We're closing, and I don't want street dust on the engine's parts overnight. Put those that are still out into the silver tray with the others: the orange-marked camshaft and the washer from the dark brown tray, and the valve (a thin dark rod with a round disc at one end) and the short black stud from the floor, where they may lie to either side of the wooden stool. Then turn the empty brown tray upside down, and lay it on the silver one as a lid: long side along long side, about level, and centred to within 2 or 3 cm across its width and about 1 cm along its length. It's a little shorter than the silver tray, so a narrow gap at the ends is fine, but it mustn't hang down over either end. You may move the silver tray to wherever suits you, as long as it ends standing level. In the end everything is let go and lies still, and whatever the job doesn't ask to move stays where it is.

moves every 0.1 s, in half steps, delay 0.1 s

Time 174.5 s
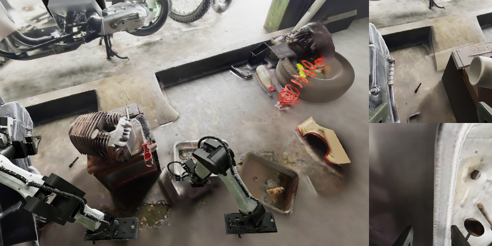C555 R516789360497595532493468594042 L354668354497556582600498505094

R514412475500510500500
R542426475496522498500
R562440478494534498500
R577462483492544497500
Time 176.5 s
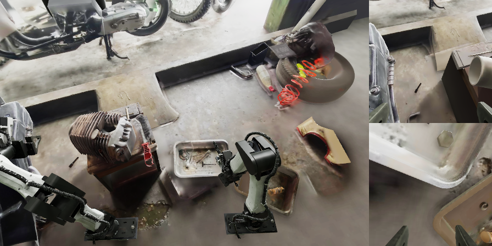C555 R561772353512597521587479546052 L354668354497556582600498505094

R556494476491556513500
R553490486495554514500
R552488495497554514500
R554484504499554514505
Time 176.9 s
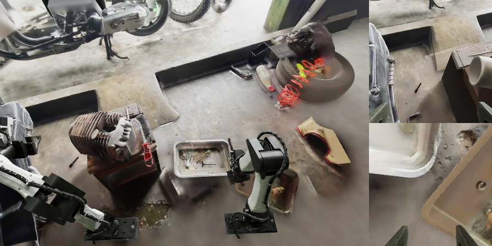C555 R572772353513598516597484519053 L354668354497556582600498505094

R555482512501554514505
R555484510501554514505
R556488504499554514500
R553494489495554516500
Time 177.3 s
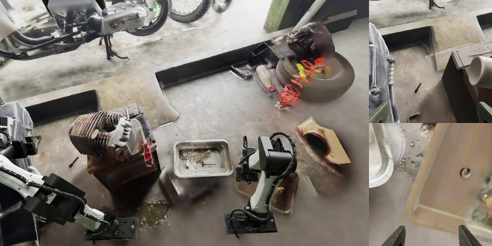C555 R582771353514598514599487491059 L354668354497556582600498505094

R551500481491554515500
R551500479491554517500
R552502477491554517500
R550502475491554517505
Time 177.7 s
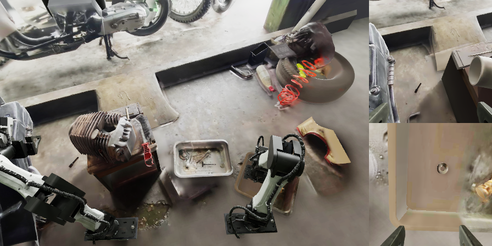C555 R593770352513599511593491464059 L354668354497556582600498505094

R548502475491554517505
R548502477493554520500
R548500477493554520500
R548502475493554520500
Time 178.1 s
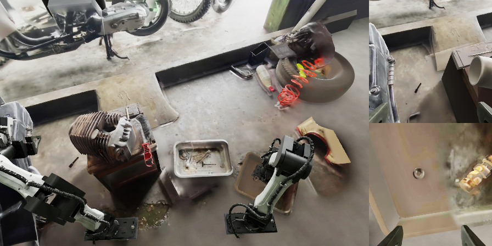C555 R605770351512599507579495439064 L354668354497556582600498505094

R546500475493554520500
R544502475493554522500
R544500475495556522500
R544502475495556522500
